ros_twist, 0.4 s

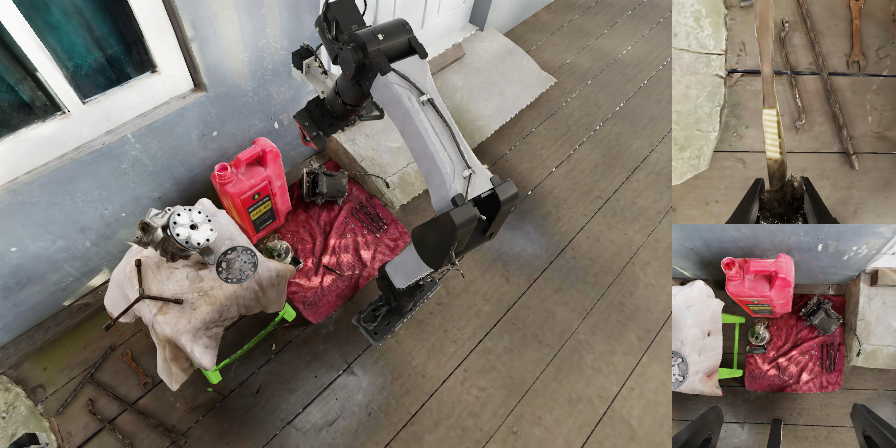R 279 -336 528, 50 3 -87, 3 -100 -1, 92. L 184 395 159, 34 -3 -94, 3 -100 4, 27. Camera -120 -17 1014, 39 -34 -85, -66 -75 -1

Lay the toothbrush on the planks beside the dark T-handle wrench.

right_twist: {linear: {x: 0.000, y: 0.000, z: 0.000}, angular: {x: 0.00, y: 0.00, z: 0.00}}
right_gripper: {position: 0.092}
left_twist: {linear: {x: -0.018, y: 0.034, z: -0.140}, angular: {x: 0.00, y: -0.01, z: 0.03}}
left_gripper: {position: 0.022}
